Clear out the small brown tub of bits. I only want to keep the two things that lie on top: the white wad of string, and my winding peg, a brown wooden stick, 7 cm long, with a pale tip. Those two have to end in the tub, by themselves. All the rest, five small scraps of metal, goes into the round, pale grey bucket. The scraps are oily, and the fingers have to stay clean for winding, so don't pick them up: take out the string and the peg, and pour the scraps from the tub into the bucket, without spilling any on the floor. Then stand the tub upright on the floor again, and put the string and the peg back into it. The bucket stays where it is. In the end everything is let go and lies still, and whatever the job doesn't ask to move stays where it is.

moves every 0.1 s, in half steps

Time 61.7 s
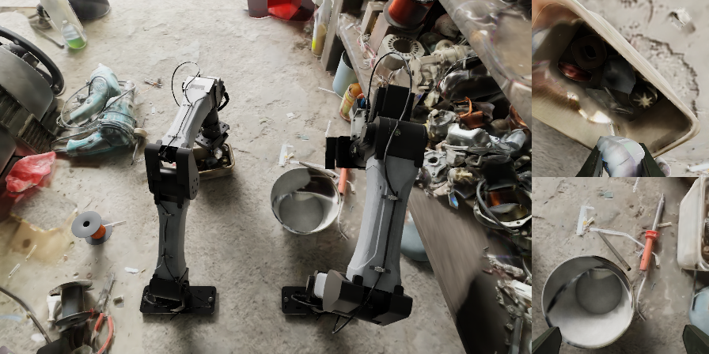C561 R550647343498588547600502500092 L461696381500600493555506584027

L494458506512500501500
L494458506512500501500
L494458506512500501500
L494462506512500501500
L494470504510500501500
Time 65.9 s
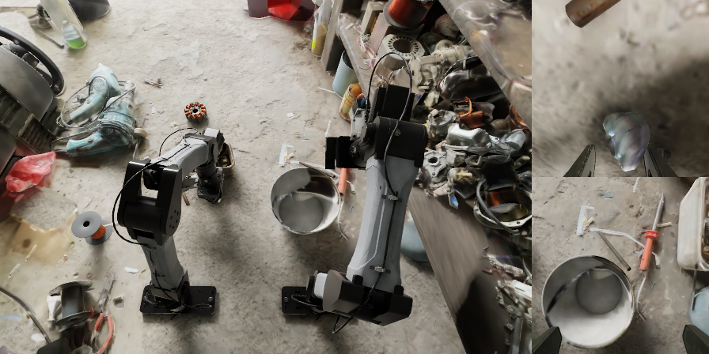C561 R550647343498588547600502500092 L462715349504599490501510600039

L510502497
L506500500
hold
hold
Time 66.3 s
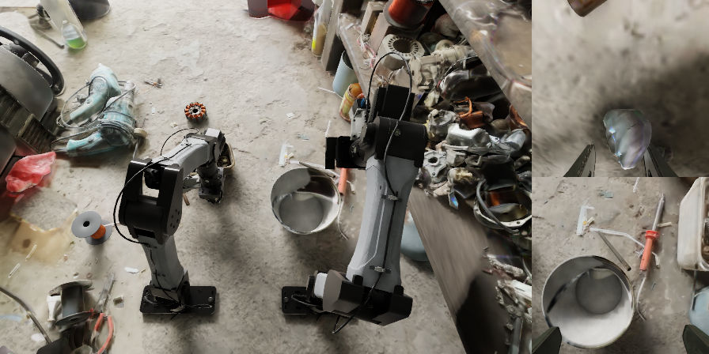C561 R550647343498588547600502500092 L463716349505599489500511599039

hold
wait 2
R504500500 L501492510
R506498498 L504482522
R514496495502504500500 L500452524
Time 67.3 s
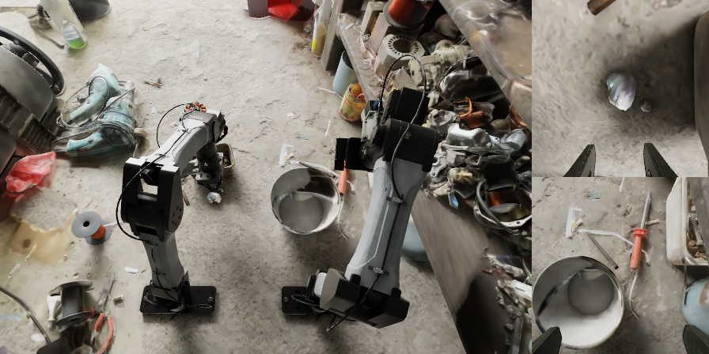C561 R557646342502588547600501494092 L464699353504599486503513599039

R542484477510508499500 L461434543529542512500
R546480474512508497500 L443460544534558520500
R546480474514508497500 L432470551540572525500
R548482476514506497500 L422472558546584529500
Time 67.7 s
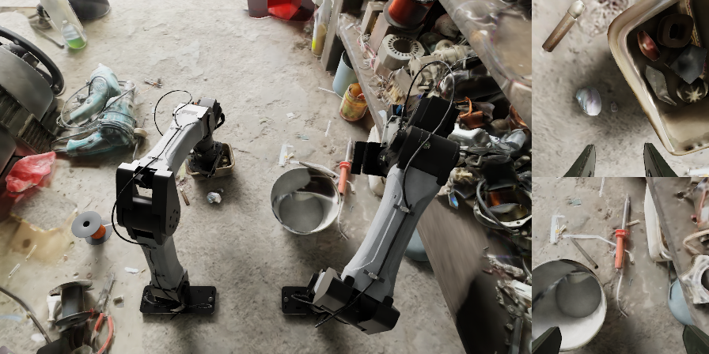C561 R567644338507586551599500485092 L459694363498600505529496596039

R549482478512506499500 L415478546541590535500
R545484479512506499500 L413484543537594539500
R543482483512504499500 L415486540537596543500
R539480485512504497500 L418486536535594543500
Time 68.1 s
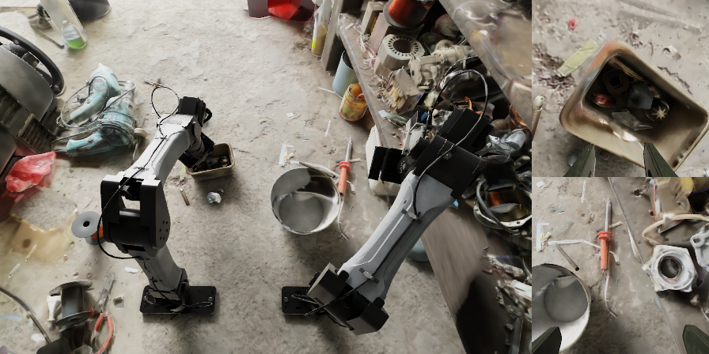C561 R576643333512584553597501477092 L449693374493594533567480571039

R535478487512504497500 L424484532533592544500
R530478494512502497500 L436488527529584540500
R528478496512500497500 L449492520523576534500
R520478503512500497500 L469504508516558525500
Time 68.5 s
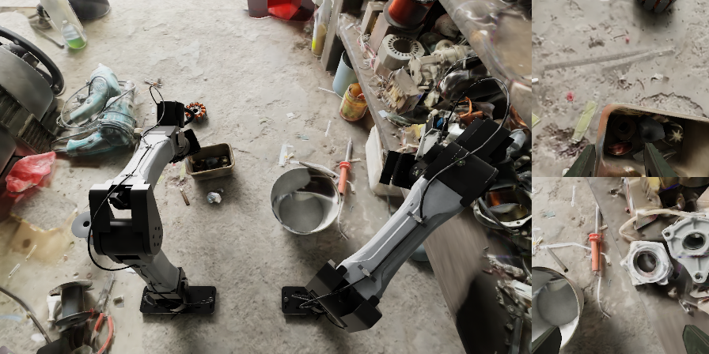C561 R581642330514583554596501473092 L439692381494586550591484539039

R514478505510498495500 L480514499511544517500
R506480506510498495500 L491510493507528512500
R504480506508498497500 L493500490505518508500
R502482506508498497500 L493492492504510506500
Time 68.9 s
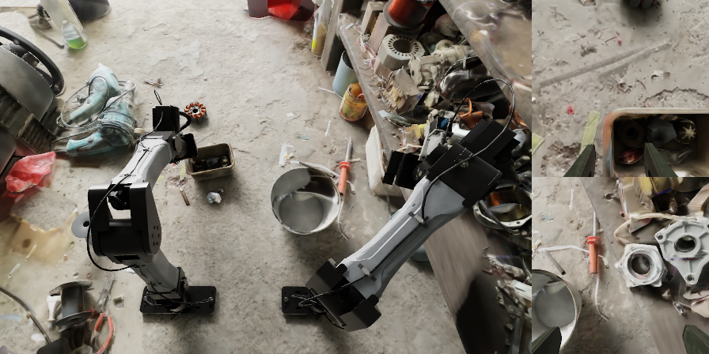C561 R582642330515582556596501473092 L438695381497585552596488525039

R502482506506498498500 L491492493504506504500
R502484506506498498500 L489492493504504504500
R502484506506498498500 L489492493506504504500
R500488504 L491492493504502504500
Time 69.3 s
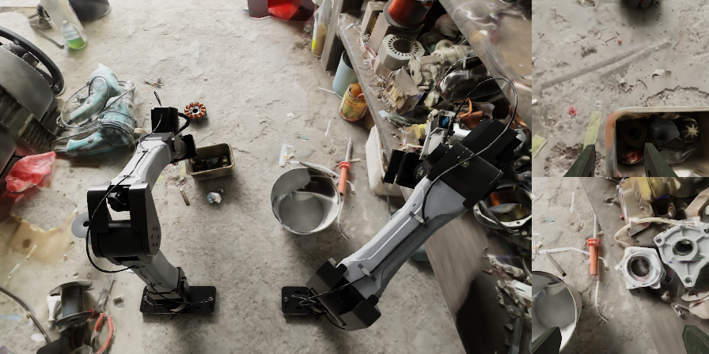C561 R582641331515581557596501474092 L437694381497585553597488523039

R500492504 L496492494
R500496502 L498494498
hold
hold
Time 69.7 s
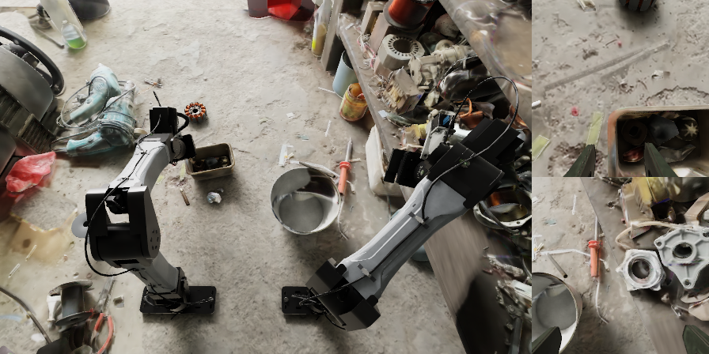C561 R582640331515580558597501474092 L437693381497584554597489523039

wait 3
L496524498
L494550496502498500500
L495570492
L499580488
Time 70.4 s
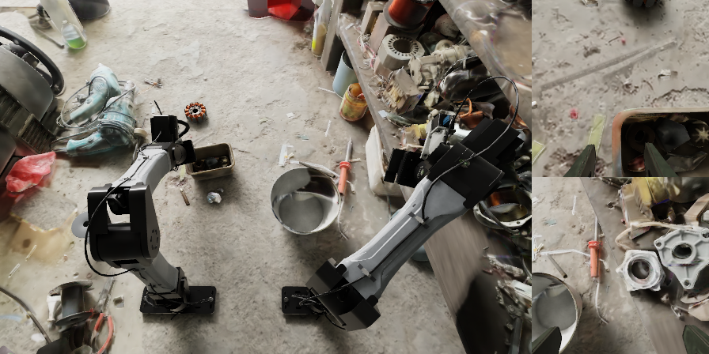C561 R582640331515580558597501474092 L436699380496582557597488523039

L501574492494500498500
L502570496492500499500
L502554496490500499494
L502538496492500499494
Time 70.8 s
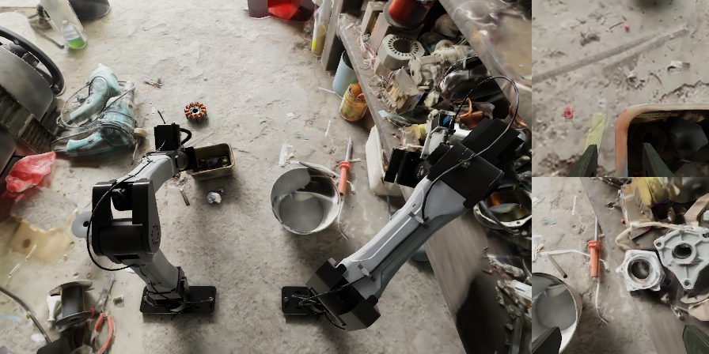C561 R582640331515580558597501474092 L436706379496582557597488523034

L500528500494500498481
L500526500494500498483
L500526500494500498476
L502526500494500498484
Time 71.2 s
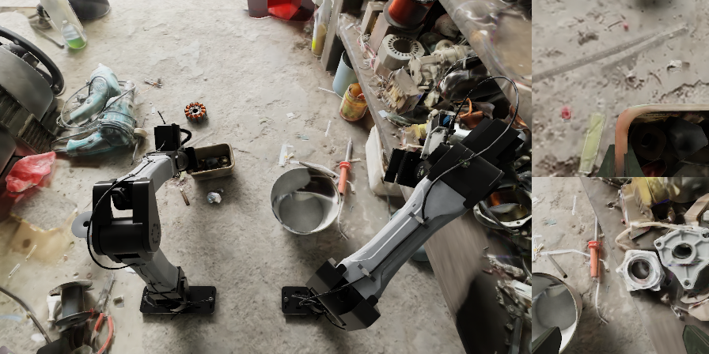C561 R582640331515580558597501474092 L437706380497582557597487523007

L502522498494500498494
L500522498494500500494
L500496500494500500494
L500472500
L500446504
L501424510
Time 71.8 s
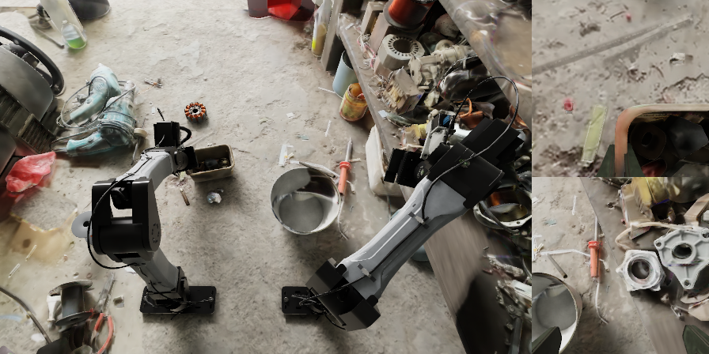C561 R582640331515580558597501474092 L437706378497586551596489524008

L499428516508500501494
L500432526514500501494
L500434528518500501494
L500434528518500501494
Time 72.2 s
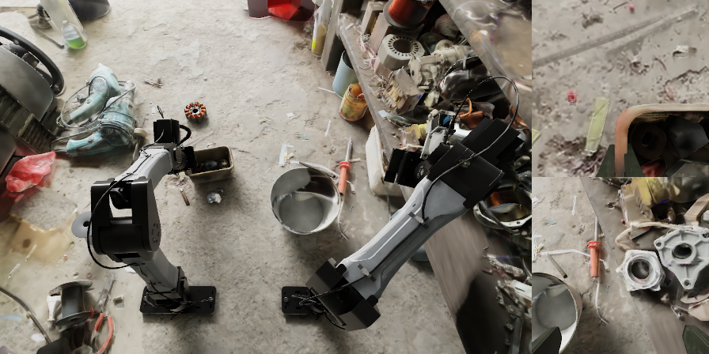C561 R582640331515580558597501474092 L436705376497588548596490525008

L500434530518500501494
L500434530518500501494
L500438530518500501494
L502444526518500499494
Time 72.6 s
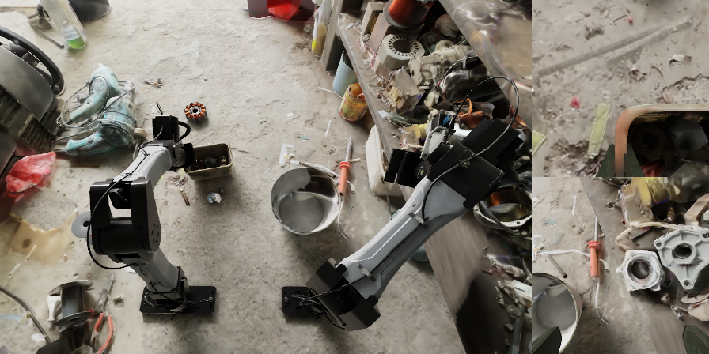C561 R582640331515580558597501474092 L436701378496586550597490524008

L503458516514500499494
L505474510508500497494
L504490506
L504500504
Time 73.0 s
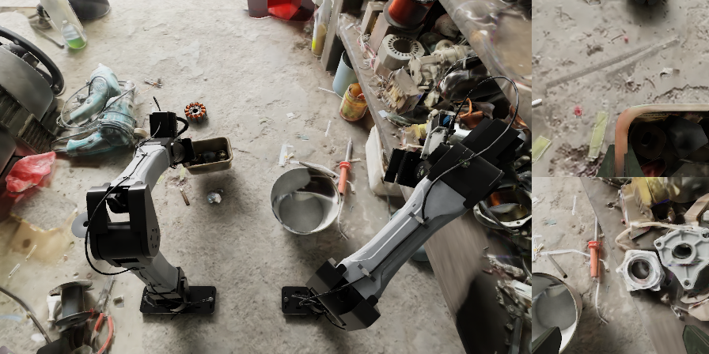C561 R582640331515580558597501474092 L436697380496584554597490524008

L504502502
L504502500
L504502500
L504502500
hold
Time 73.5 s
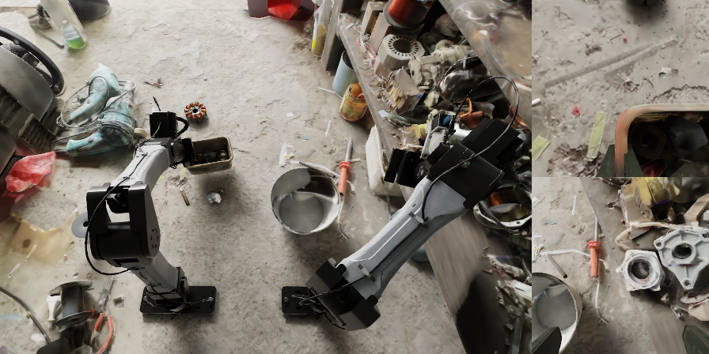C561 R582640331515580558597501474092 L436697380497584554597489524007

hold
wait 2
L520482499501510508494
L540462495501520514494
L570430493504536526494
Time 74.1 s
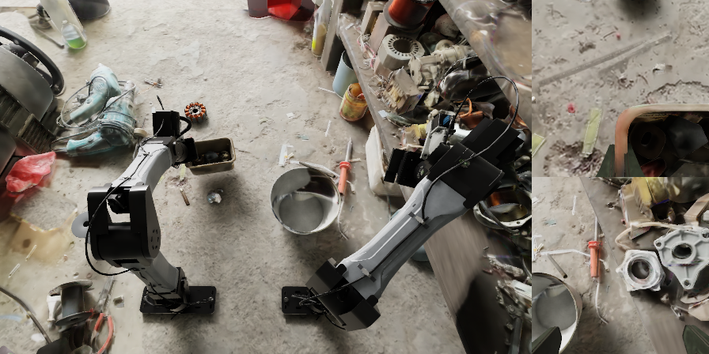C561 R582640331515580558597501474092 L440695379498585553598491519007

L588400491509548533494
L594384495513554539494
L590382495513554541494
L584390494513552545494
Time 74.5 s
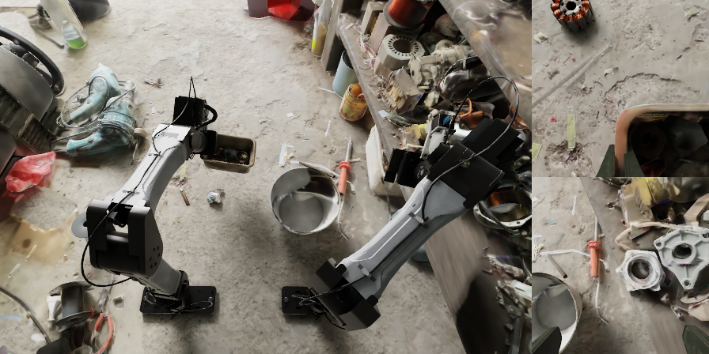C561 R582640331515580558597501474092 L456680378502583556600502493007

L581398490512552547494
L579400490512552549494
L580400492514552549494
L584412498518552549494
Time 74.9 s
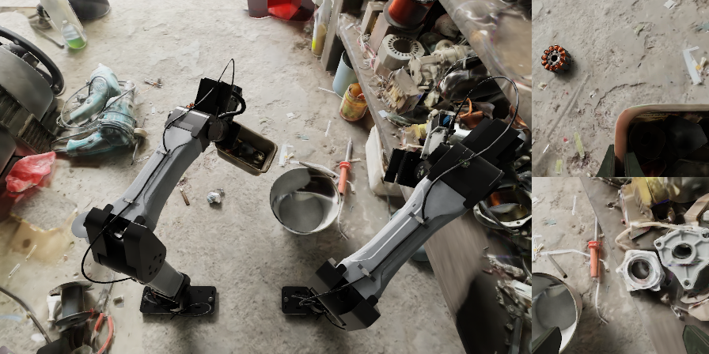C561 R582640331515580558597501474092 L476658375507578562590522462007

L586432500518552551494
L588466501520550551494
L588486501522550553494
L588498503528550550494
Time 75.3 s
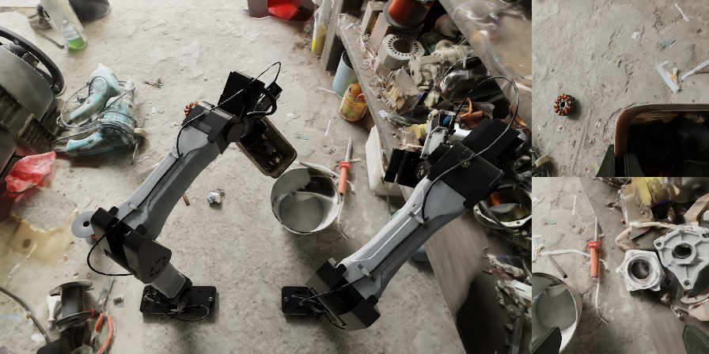C561 R582640331515580558597501474092 L494647373516570569570542442008

L591496505534550548494
L589498505535548545494
L584512500532546550494
L586526496530546552494
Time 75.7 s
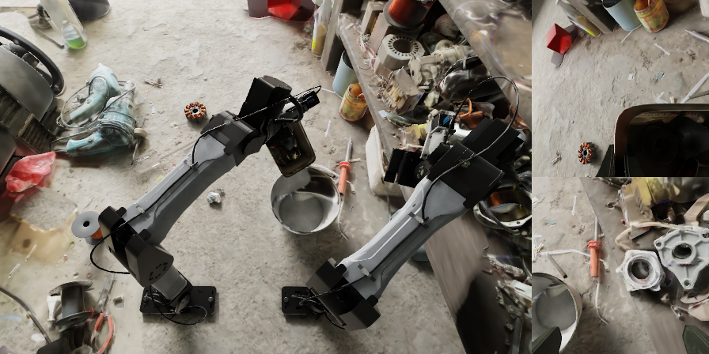C561 R582640331515580558597501474092 L513638371531555577547562437008

L590534499532548554494
L584540496534544552494
L578546492536542549494
L561550481539538545494
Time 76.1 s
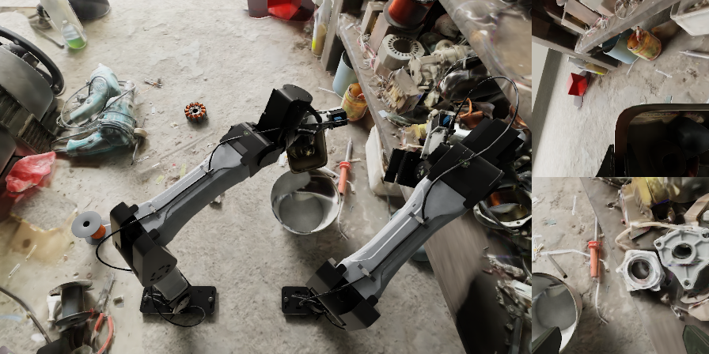C561 R582640331515580558597501474092 L528635369544542579523580444008

L546550474541536539494
L529548464543532535494
L517528453546530529494
L506504447550528520494
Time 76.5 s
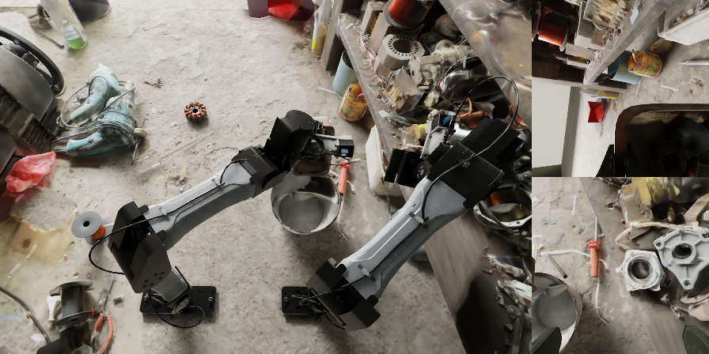C561 R582640331515580558597501474092 L536641365555533577508590456008

L502498446549526516494
L498508446545524517494
L500520448543524517494
L500528448541522515494
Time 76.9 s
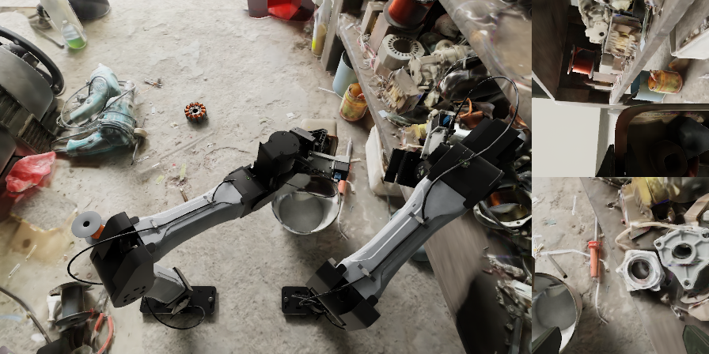C561 R582640331515580558597501474092 L537638357566513573505597478008

L500528448541522513494
L496526446541522511494
L492524446539522509494
L492534446535522509494
